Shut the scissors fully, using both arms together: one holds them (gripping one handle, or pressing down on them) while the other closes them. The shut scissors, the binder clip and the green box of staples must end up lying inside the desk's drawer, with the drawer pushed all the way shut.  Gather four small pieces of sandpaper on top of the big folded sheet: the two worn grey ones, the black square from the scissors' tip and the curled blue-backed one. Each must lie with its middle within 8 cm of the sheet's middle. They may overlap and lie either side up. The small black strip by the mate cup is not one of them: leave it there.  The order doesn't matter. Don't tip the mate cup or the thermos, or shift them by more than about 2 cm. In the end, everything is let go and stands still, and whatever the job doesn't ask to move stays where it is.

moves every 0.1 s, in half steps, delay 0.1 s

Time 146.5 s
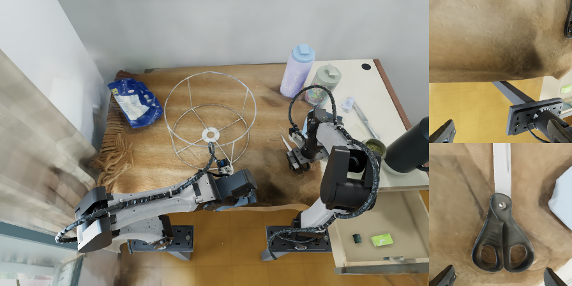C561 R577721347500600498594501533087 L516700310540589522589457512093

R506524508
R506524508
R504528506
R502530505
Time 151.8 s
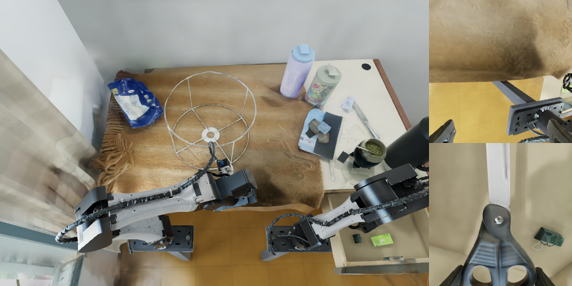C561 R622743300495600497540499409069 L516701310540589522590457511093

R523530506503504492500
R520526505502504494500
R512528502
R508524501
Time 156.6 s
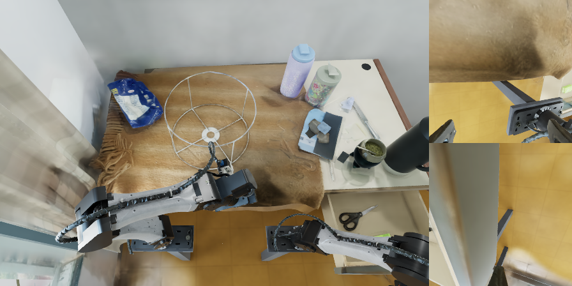C561 R635737245497595532502532405000 L516701310540589522590457511093

R505516521504496499500
R505514523504496499500
R505514521
R504508518
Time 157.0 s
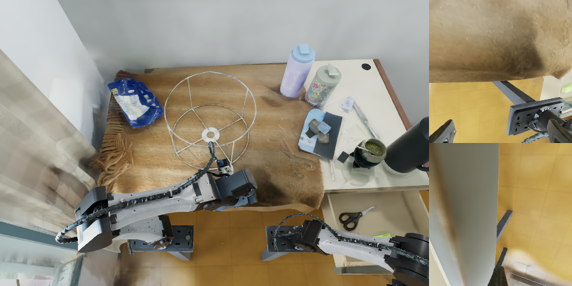C561 R636740246497595532502532405000 L516701310540589522590457511093

R505502516
R505500516
R505498516
R502498518
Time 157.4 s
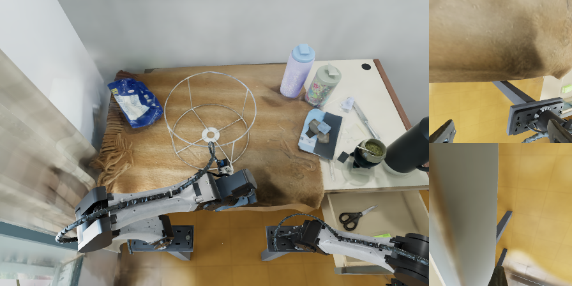C561 R636741246498595532502532405000 L516701310540589522590457511093

R502498518504496499500
R501498515
R499498508
R499498504
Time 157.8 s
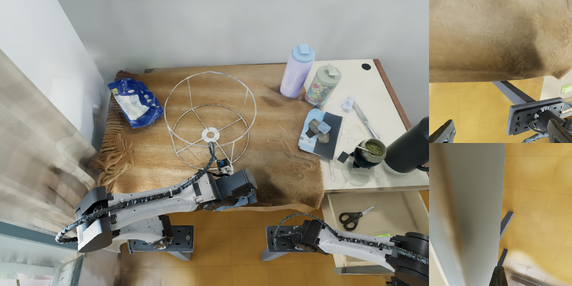C561 R636741248498594533504533406000 L516701310540589522590457511093

hold
hold
hold
hold
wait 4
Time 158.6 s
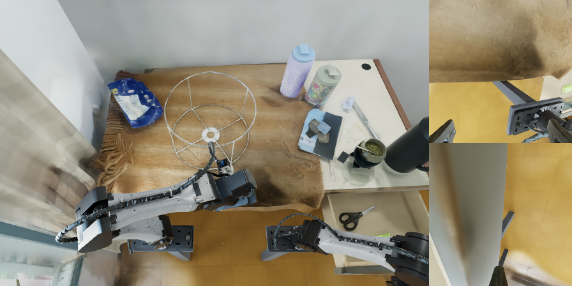C561 R636741249497594534504534406000 L516701310540589522590457511093

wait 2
R498500525
R497500552
R499498576
R515488579496504492500
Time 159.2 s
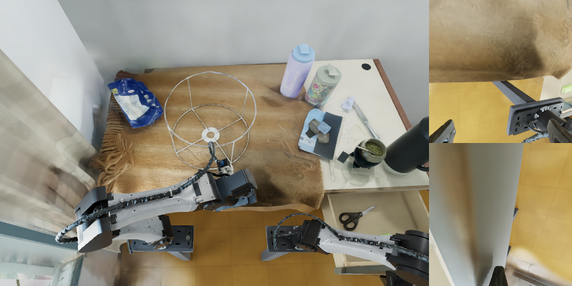C561 R633743254493593535504535406000 L516701310540589522590457511093

R519482568499506491500
R518482576501506492500
R516484582503508491500
R517484574503508491500
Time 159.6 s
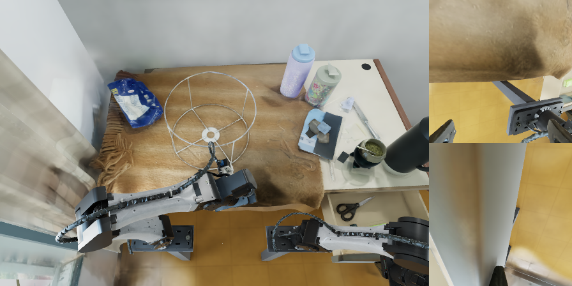C561 R633743263492594532505532406000 L516701310540589522590457511093

R516484582505508491500
R516484588507508492500
R516484577508508490500
R515484586510508491500
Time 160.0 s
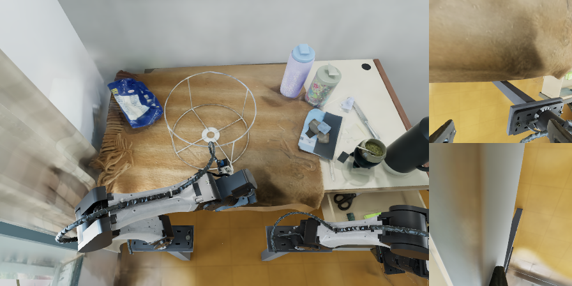C561 R632743275493595529506530405000 L516701310540589522590457511093

R515484592510510491500
R517482580509508492500
R516482588511508493500
R515484592511510493500
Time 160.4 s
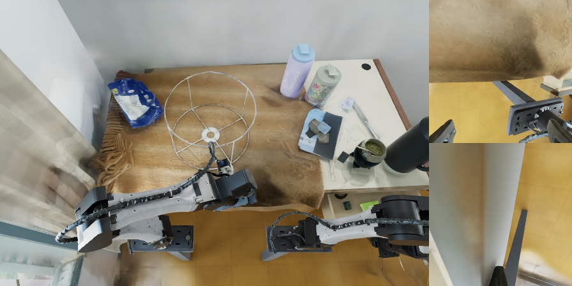C561 R632743286493596529506529405000 L516701310540589522590457511093

R514484581510510491500
R516484590510508491500
R517484593511508491500
R518482582511508491500
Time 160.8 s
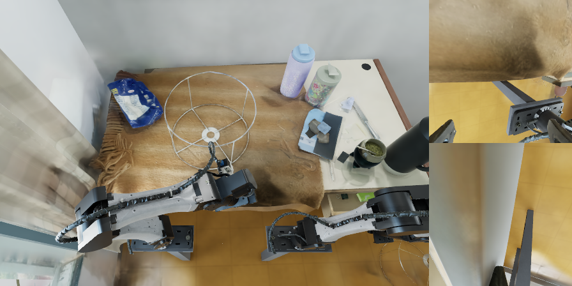C561 R631743297492596528506529404000 L516701310540589522590457511093

R519482579512508489500
R520482570512510489500
R521482556510508489500
R522480554510506489500
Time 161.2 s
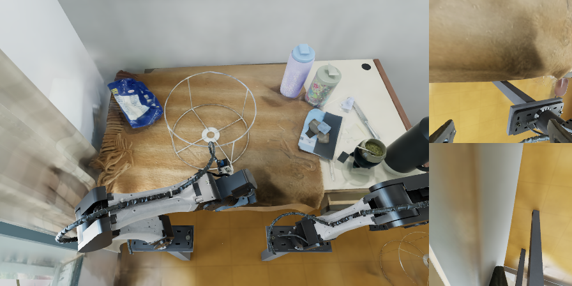C561 R630743307492596528505529404000 L516701310540589522590457511093

R523480550510506489500
R523480550510506489500
R523480544510504489500
R524480540510504489500
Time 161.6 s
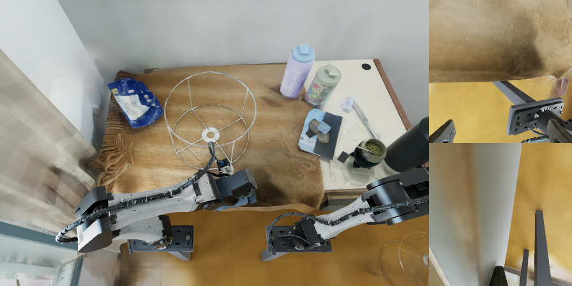C561 R630743311492596528503529404000 L516701310540589522590457511093

R527480539510504489500
R527480539510502489500
R528480541511502487500
R529482544511502487500
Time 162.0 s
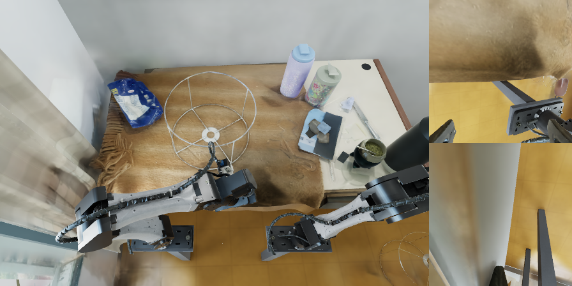C561 R629743314492596528502529404000 L516701310540589522590457511093

R531482540511502487500
R532480536511500487500
R532480536513500486500
R532480536513498486500
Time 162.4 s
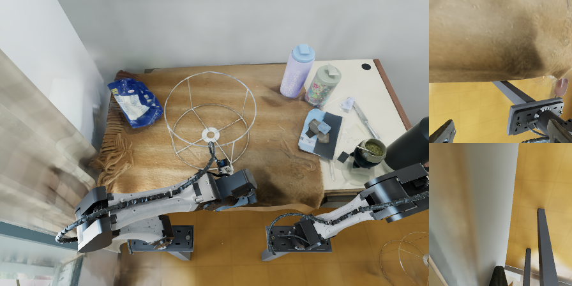C561 R629744314492596527501527404000 L516701310540589522590457511093

R532480536513498486500
R534480537513498486500
R530480536513498487500
R528480535515498488500
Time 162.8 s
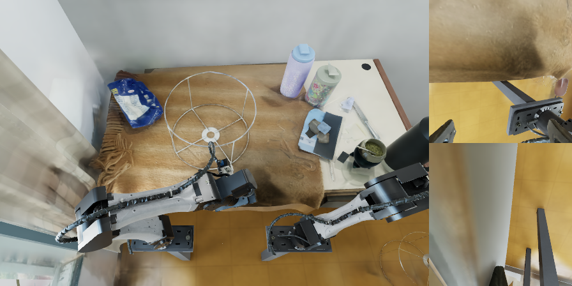C561 R629744314492596527501527404000 L516701310540589522590457511093

R528480535515498488500
R530474504515498488500
R532470475515498488500
R533470473515498488500
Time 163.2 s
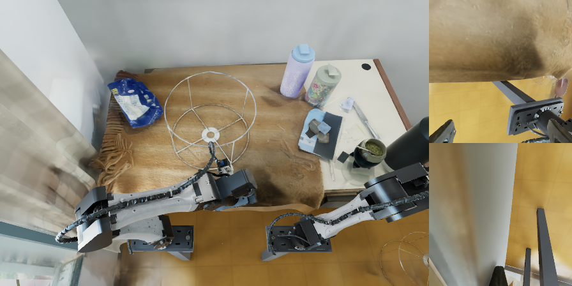C561 R629744314492596526501527404000 L516701310540589522590457511093

R533450448507498486500
R524432424496498486500
R521406421481498481540
R519392426467500474540
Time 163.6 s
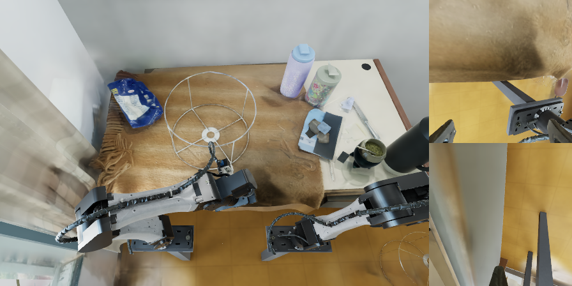C561 R632737307496594533501533406007 L516701310540589522590457511093

R511380438454498474540
R506374439447502475540
R506388441448504480540
R501404441453508484527
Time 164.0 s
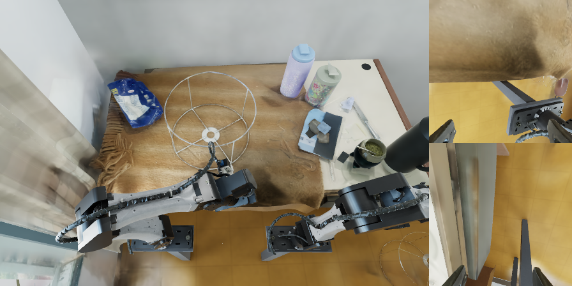C561 R634721302508597521507520402066 L516701310540589522590457511093

R497444448465510492511
R497470459474510495500
R503484467482510496500
R508486475486508493500
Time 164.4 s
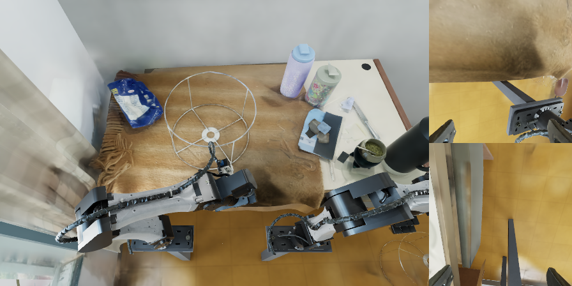C561 R633711298512599506507505400092 L516701310540589522590457511093

R512484479488508492500
R515484480491506490500
R514484484492506491500
R512486489494504492500
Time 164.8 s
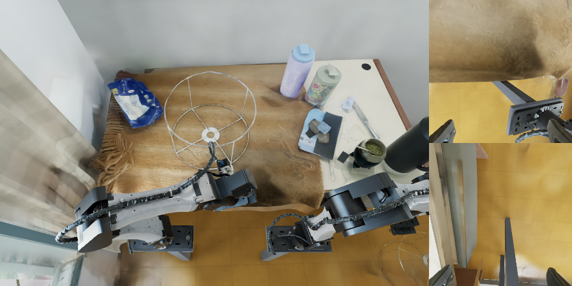C561 R633710296513599502506501400092 L516701310540589522590457511093

R509492492498504495500
R506496496
hold
hold
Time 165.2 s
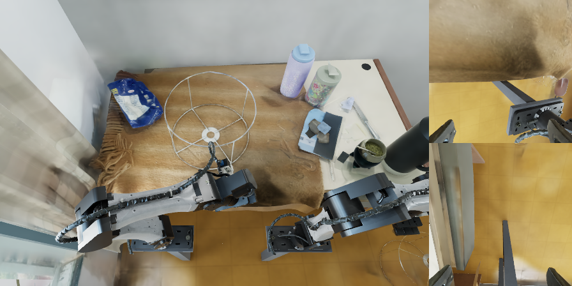C561 R635708295516599500504499400092 L516701310540589522590457511093

hold
hold
hold
hold
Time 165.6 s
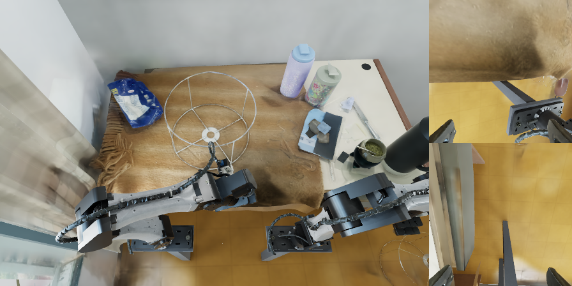C561 R635708295516599500504499400092 L516701310540589522590457511093

hold
hold
hold
hold
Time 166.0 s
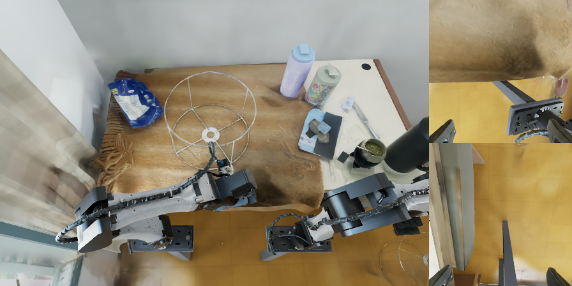C561 R635708295516599500504499400092 L516701310540589522590457511093

hold
hold
hold
hold
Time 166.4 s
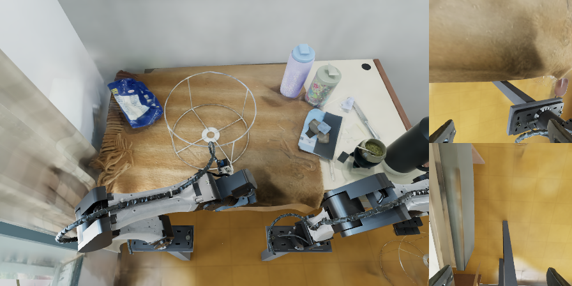C561 R635708295516599500504499400092 L516701310540589522590457511093

done
